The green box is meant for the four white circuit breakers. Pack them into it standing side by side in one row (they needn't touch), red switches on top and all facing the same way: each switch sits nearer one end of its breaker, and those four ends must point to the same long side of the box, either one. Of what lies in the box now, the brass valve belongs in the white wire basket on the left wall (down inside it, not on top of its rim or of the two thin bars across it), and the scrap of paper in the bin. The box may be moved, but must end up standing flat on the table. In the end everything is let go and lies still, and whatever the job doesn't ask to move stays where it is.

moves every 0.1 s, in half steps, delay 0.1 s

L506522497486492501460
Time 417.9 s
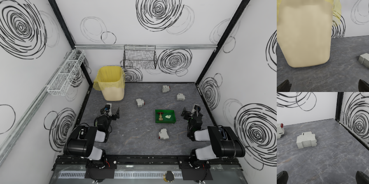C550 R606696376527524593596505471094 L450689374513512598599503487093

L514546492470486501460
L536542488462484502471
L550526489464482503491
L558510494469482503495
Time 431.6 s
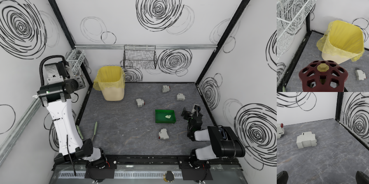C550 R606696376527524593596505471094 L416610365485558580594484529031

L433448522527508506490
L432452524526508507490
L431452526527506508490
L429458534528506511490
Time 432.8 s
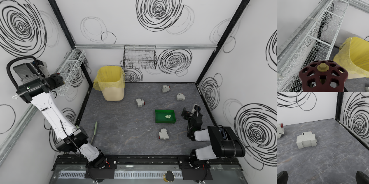C550 R606696376527524593596505471094 L386611370482552583591477534031

L477458524519506515490
L477458524519506515490
L477458524519506515490
L476460523517506514490
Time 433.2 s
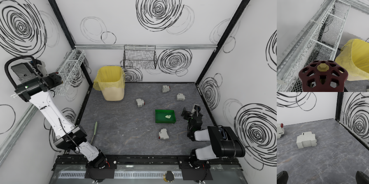C550 R606696376527524593596505471094 L383611372482552584591477534031

L478462522517506514490
L485462519517506514490
L491464516516508513490
L494462515516508513490
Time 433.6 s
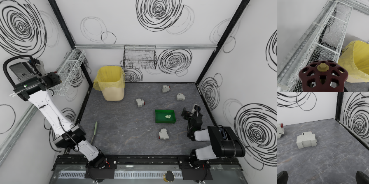C550 R606696376527524593596505471094 L381611373481551584591477534031

L494462515516508513490
L495466513516506513490
L495468513514506512490
L493472512512504511490
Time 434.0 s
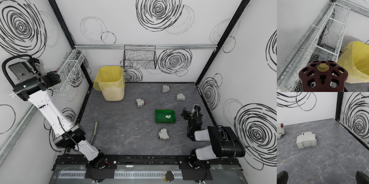C550 R606696376527524593596505471094 L381609373482549585592478532031

L496478507509502509490
L495484504508500507490
L496490503
hold
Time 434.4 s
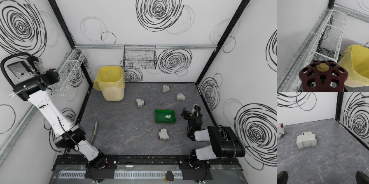C550 R606696376527524593596505471094 L380607375482545588593480530031

L503494495
L506496494
L506496494
L506496494
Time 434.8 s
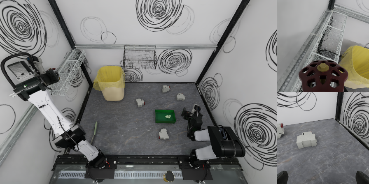C550 R606696376527524593596505471094 L380607375481544588594480530031

L503498495
hold
hold
hold
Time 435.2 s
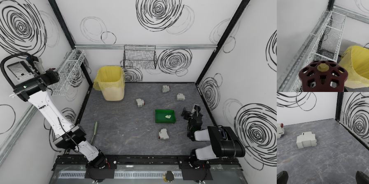C550 R606696376527524593596505471094 L381606374481543588594481529031

L497504501
L497504501
L497504501
L497504501
L497504501
L497504501
L485524515497500501490
L477540524495500502490
L476540526495500504490
L484532521495500504490
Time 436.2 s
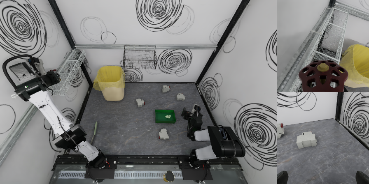C550 R606696376527524593596505471094 L379611376482546587593479531031

L490526517497502505490
L495526513498502503490
L497522510498504503490
L502510505499504506490
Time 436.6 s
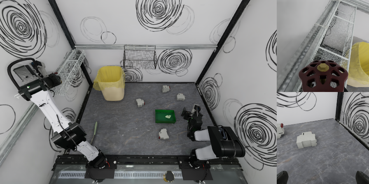C550 R606696376527524593596505471094 L376618378482550585592478532031

L504498505501504510490
L504500505501504510490
L505504503501504507490
L507498504502504508490
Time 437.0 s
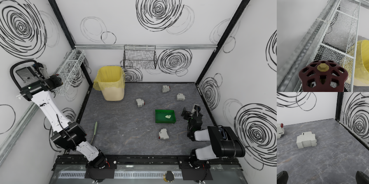C550 R606696376527524593596505471094 L376621378483551584592478532031

L508496502502504508490
L511502501502504505490
L511502501
L509502500
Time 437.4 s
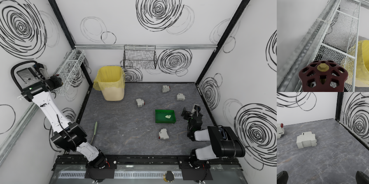C550 R606696376527524593596505471094 L376621378482550585592479532031

L511504501496504503514
L511504501496504503513
L509504500496504503512
L509508500
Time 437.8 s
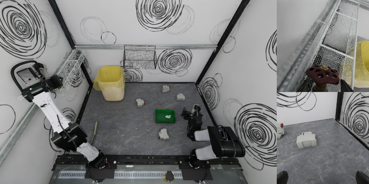C550 R606696376527524593596505471094 L376621378482549585593479532043

L509508500
L507506499
L505506498
L504506497
